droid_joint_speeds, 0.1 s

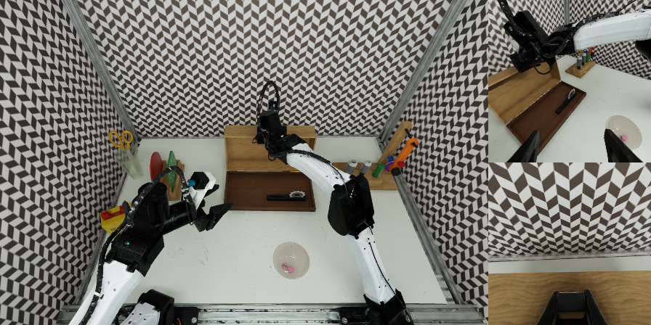R joints 31 136 127 -22 29 17, 598 -29 202, 88 -2 -47, -2 -100 0, 22. L joints -20 44 45 -17 34 11, 236 125 305, 56 -79 -26, -82 -58 -1, 64. Camera -119 57 879, 63 1 -77, 0 -100 -2

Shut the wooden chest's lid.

[0.08, -0.36, -0.54, 0.21, 0.10, 0.04, 0.82, 0.00, 0.00, 0.00, 0.00, 0.00, 0.00, 0.32]
